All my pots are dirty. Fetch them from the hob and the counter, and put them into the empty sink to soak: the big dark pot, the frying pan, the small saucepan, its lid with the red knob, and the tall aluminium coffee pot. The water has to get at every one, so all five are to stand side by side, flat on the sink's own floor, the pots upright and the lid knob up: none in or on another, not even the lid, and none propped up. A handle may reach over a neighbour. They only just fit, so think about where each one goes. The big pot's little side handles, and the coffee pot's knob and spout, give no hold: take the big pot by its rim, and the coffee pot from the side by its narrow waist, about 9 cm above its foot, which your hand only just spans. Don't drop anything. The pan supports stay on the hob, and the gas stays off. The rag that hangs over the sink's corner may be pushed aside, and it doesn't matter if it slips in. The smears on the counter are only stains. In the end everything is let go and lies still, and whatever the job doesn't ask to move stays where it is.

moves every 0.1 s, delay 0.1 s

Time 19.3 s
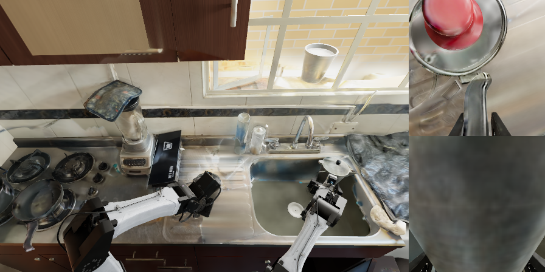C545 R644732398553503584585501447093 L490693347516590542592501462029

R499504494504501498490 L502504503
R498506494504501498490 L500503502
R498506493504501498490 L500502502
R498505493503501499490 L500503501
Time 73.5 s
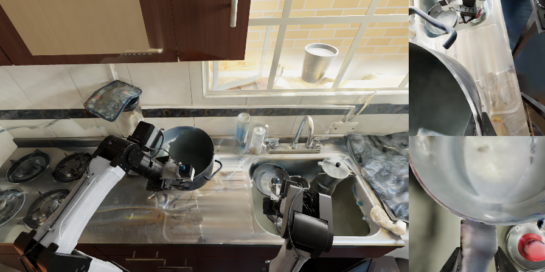C545 R562725360494587549599511494037 L476649344554583509477525406008

L546556530494523493493
L542555523493521493493
L533549511492516493493
L526542503491512492493
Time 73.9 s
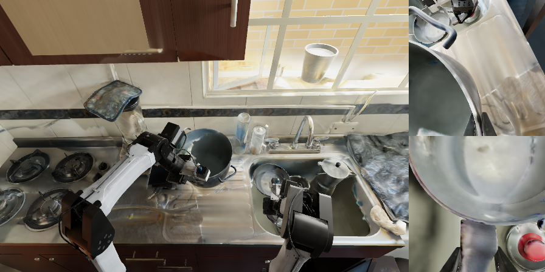C545 R562725360494587549599511494037 L486667356553585501459526412008

L519533494491508492493
L515528489489506492493
L513521487488504492493
L513514486487503492493
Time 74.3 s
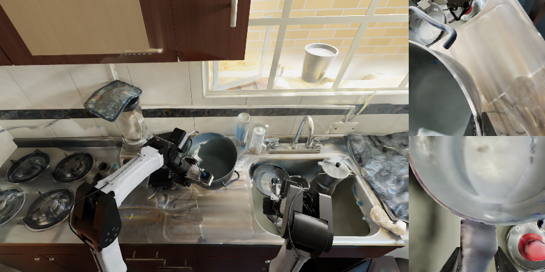C545 R562725360494587549599511494037 L488675358554584501456529415008

L512510485487503493493
L512508485487503493493
L511509483486503493493
L511509483486503493493
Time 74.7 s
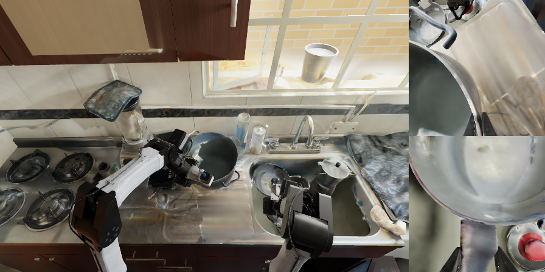C545 R562725360494587549599511494037 L489675358554584501456530416008

L510508483486503494493
L508504484488502494493
L506499486491501495493
L505495488494501495493
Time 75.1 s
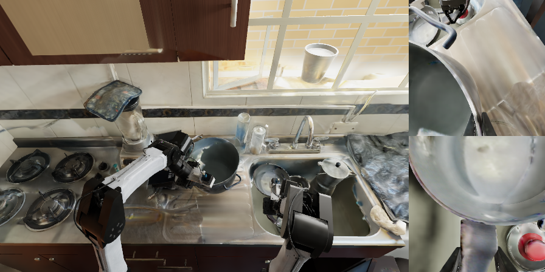C545 R562725360494587549599511494037 L490679356556583493455524414008

L504494492496501496493
L503495495497500497493
L501496497
L500497498
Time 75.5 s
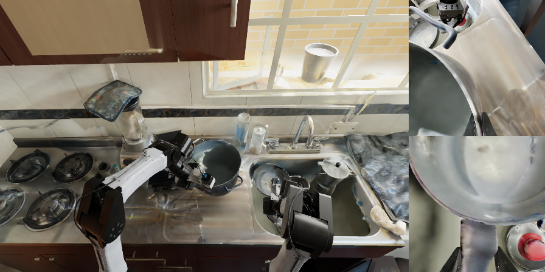C545 R562725360494587549599511493037 L491678354559580490455522413008

L499497500
L499498500
L499498501
L500498501
L500498501
L500498501
L500498501
L500498501
L500498501
L500498501
R501509501500499500490 L500506499503501500493
R501519503501498499490 L501515498505502500493
